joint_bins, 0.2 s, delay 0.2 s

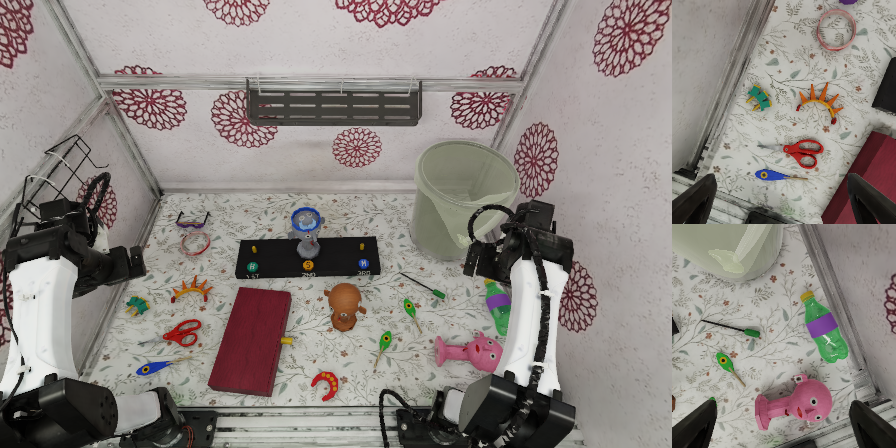R joints -24 75 82 -75 -1 -1, 255 -415 246, 37 -16 -92, -38 -92 0, 95. L joints 22 75 82 -75 0 0, 254 408 244, 35 14 -92, 37 -93 0, 95. Camera -134 -58 887, 64 -1 -77, -1 -100 1

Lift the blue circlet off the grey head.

129 128 128 128 128 129 255 128 128 128 128 128 128 255
